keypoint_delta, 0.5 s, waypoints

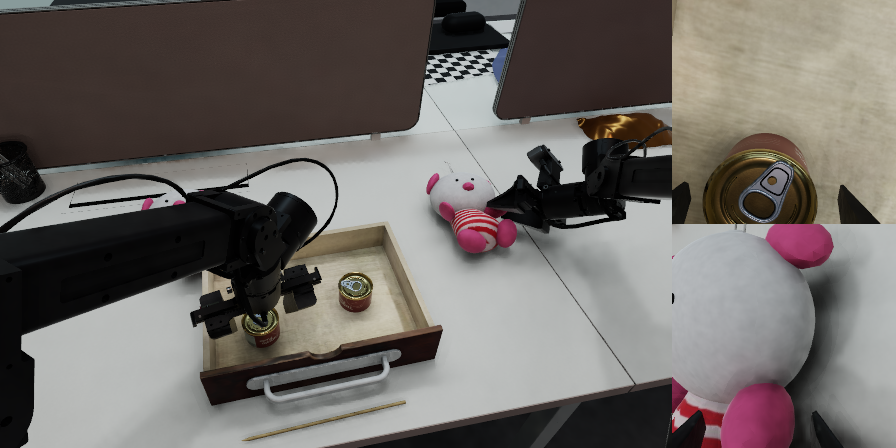R 301 550 615, -68 57 46, 70 69 17, 50. L -108 544 378, -11 96 26, 92 0 39, 71. Camera 598, 0 69 73, 100 0 0

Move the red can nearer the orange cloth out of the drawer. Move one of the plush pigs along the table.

R495506505529529509472472495 L499511502464501484537500515
